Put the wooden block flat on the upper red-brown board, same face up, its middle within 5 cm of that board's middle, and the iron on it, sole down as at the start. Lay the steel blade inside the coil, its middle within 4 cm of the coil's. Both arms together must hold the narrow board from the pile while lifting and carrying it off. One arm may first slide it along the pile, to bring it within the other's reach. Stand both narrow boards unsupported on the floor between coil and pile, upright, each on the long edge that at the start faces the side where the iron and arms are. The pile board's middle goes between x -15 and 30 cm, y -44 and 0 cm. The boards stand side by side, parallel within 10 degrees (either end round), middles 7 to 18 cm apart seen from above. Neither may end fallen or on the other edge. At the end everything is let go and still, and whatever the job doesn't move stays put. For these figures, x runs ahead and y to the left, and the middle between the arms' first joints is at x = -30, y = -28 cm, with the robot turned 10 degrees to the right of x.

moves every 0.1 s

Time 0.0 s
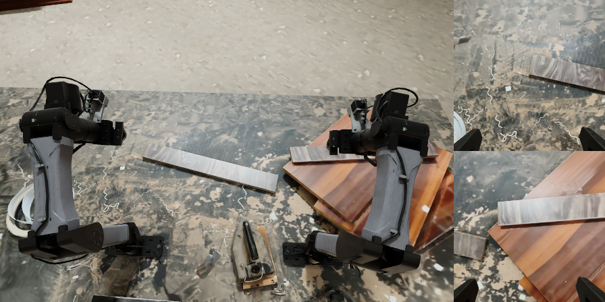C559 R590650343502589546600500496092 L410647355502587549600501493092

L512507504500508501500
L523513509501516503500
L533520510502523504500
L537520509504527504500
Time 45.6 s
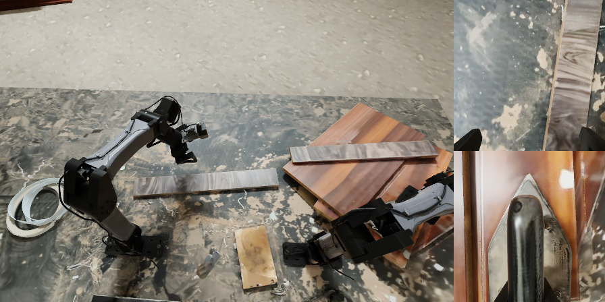C559 R645685304528595513568490427023 L470688363547588509523498403092

R508500498500503497490
R508500498500503497490
R508500498500503497490
R509500498501507497514
R509500498502510497508
R509500498503513498535
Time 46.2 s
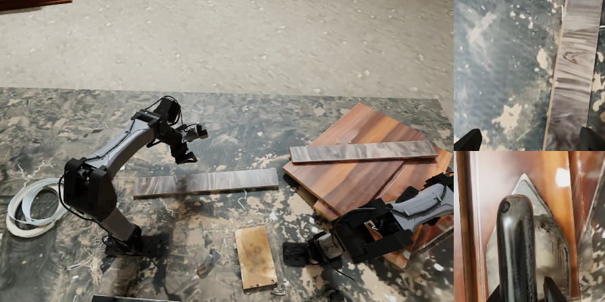C559 R646685303529595512565490424038 L470688363547588509523498403092

R507499500503513498526
R503498500504514499540
R500498500504514499527
R498488499504513499520
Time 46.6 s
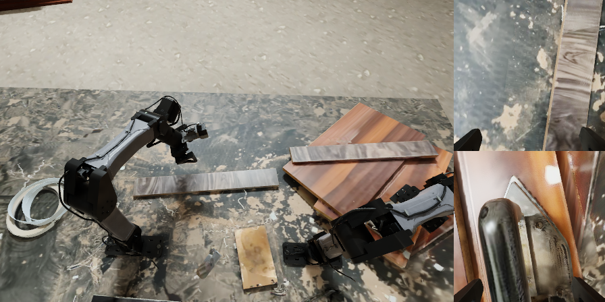C559 R646685303530595512556492418083 L470688363547588509523498403092

R497477499504513499507
R499466502504513499505
R501458505505513499500
R502462516504513500500
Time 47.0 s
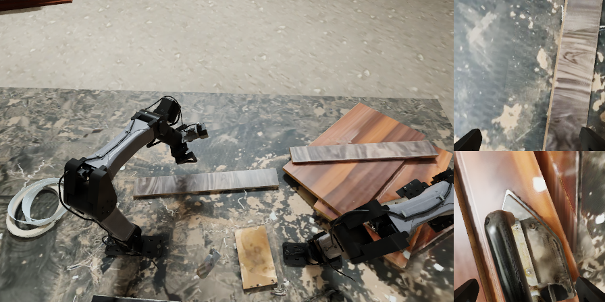C559 R648675303535593513544496410091 L470688363547588509523498403092

R500472525503513503500
R498488537502511505500
R497499542501511506500
R498503541501512505500
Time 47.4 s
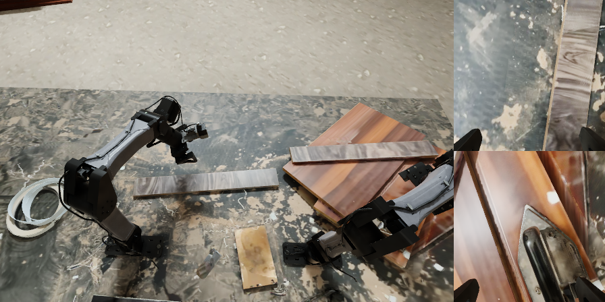C559 R648670315534593513537500407091 L470688363547588509523498403092

R500503542501512503500
R501504543501512501500
R501505544501512501500
R501504533501510501500
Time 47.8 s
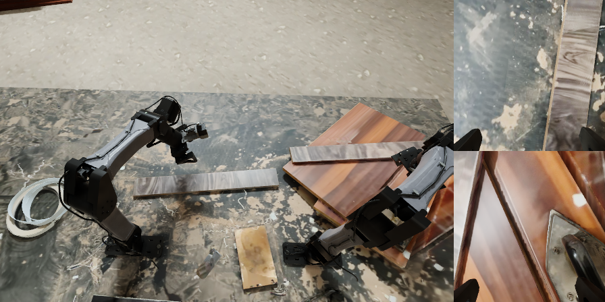C559 R647672329533594513529503404091 L470688363547588509523498403092

R503505533501510500500
R502507536501510500500
R502510545501509499500
R501510537501507500500
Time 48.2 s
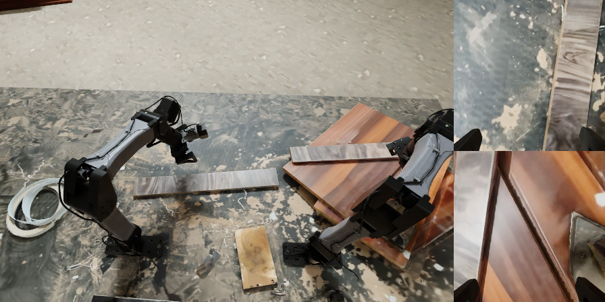C559 R647675339532594511523504403091 L470688363547588509523498403092

R502512536501508499500
R504511539502509498500
R504513547503509497500
R503512539502507497500
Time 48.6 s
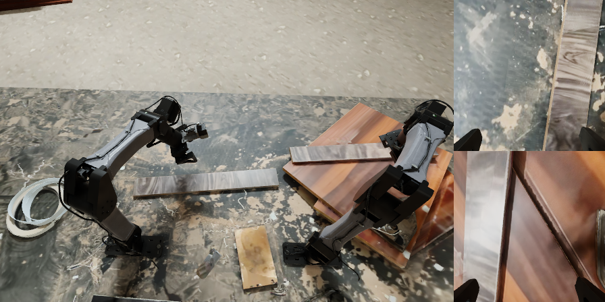C559 R646679350532594510517505402091 L470688363547588509523498403092

R503513538502508498500
R504512541503509497500
R504514547503509497500
R501515539502507498500
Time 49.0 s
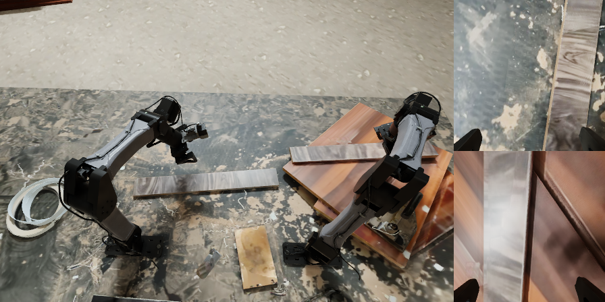C559 R646683361533594511510508401091 L470688363547588509523498403092

R501517533501506498500
R502515527501506498500
R503514527501505498500
R502514526501504498500
